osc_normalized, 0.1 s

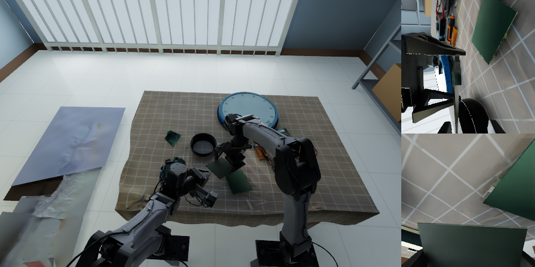R 316 -8 83, -19 31 -93, -72 -69 -8, 85. L 247 66 109, 59 -67 -45, -34 30 -89, 37. Camera -108 71 824, 63 4 -78, 5 -100 -1

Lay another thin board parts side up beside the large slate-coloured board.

[-0.002, -0.001, 0.004, 0.002, 0.004, -0.006, -0.57, 0.017, -0.019, -0.036, 0.012, 0.024, 0.004, 0.20]
